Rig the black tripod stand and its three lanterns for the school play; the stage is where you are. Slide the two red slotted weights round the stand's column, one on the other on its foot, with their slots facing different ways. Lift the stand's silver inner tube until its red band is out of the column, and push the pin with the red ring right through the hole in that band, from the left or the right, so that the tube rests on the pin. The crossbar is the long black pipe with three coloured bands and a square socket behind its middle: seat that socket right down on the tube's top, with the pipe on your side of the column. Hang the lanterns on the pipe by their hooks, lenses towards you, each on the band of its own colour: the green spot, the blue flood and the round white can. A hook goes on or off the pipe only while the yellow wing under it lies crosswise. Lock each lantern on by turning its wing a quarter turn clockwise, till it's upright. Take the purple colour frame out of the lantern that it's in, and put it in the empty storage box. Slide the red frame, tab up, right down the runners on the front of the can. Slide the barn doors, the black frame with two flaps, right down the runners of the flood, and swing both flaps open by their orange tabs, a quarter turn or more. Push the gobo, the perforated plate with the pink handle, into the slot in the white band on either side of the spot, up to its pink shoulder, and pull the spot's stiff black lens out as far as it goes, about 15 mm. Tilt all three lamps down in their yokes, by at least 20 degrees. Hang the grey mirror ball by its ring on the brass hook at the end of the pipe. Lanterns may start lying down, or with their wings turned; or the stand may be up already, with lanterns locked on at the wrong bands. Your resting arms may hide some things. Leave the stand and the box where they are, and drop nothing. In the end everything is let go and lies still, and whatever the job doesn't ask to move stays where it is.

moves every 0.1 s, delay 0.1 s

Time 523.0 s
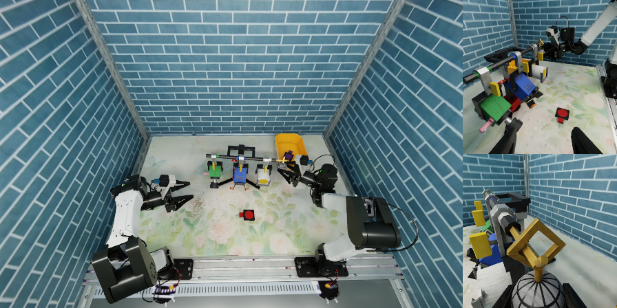C550 R557674377416502554554497584045 L465660336594511533533500406055

R499509493497499500490
R499509494497499500490
R499509494497499500490
R499509494497499500490
R499509494497499500490
R499509494497499500490
R499508494
R499505496
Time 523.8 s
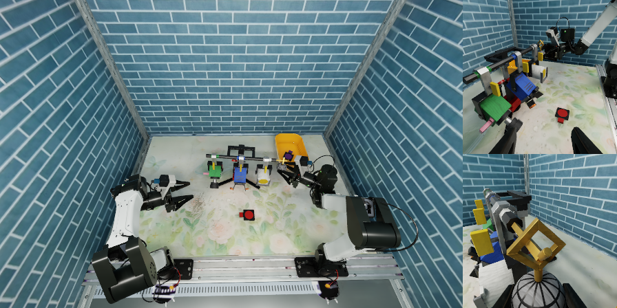C550 R557675376415503553553498585045 L465660336594511533533500406055

R500503498
R500502499
R500502499
R500502499
R500502499
R500502499
R501502499
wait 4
